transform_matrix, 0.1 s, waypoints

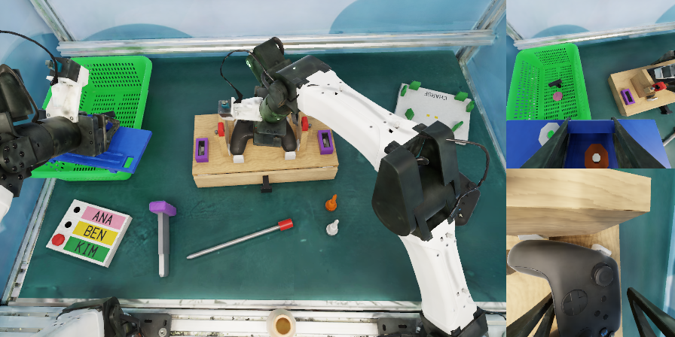R 447 25 93, 29 30 -91, 96 -2 30, 90. L 343 317 246, 73 -14 -67, -19 -98 0, 52. Camera 2 6 708, 47 5 -88, 2 -100 -5
right matrix: -0.069 0.955 0.288 0.447 0.953 -0.022 0.301 0.025 0.294 0.295 -0.909 0.093; gripper: 0.090
left matrix: 0.660 -0.186 0.727 0.343 -0.123 -0.983 -0.140 0.317 0.741 0.003 -0.672 0.246; gripper: 0.052

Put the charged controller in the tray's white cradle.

right matrix: -0.061 0.958 0.280 0.445 0.962 -0.018 0.273 0.019 0.267 0.286 -0.920 0.090; gripper: 0.091
left matrix: 0.658 -0.181 0.731 0.343 -0.122 -0.984 -0.133 0.317 0.743 -0.002 -0.669 0.246; gripper: 0.046
